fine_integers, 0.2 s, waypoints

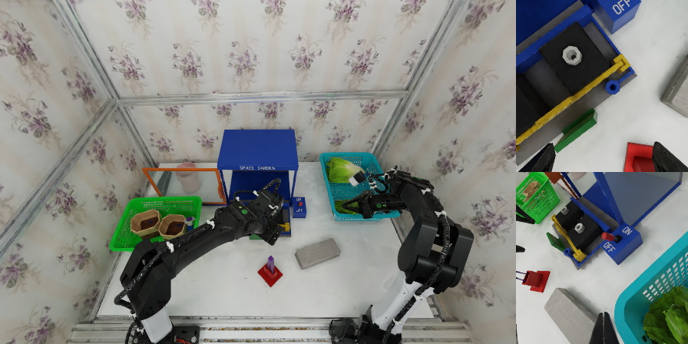R 375 -304 167, 27 78 -57, 72 -55 -42, 0. L 308 -16 139, 35 -28 -89, -63 -78 0, 83. Camera -60 -4 860, 66 2 -75, 0 -100 -3
37469,-30357,16687,-21436,-7814,-7509,0,30813,-1556,13863,27538,-9704,6502,8311

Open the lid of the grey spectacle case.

37453,-30350,16666,-21454,-7803,-7507,0,28777,-5654,12355,26170,-11750,6128,8430
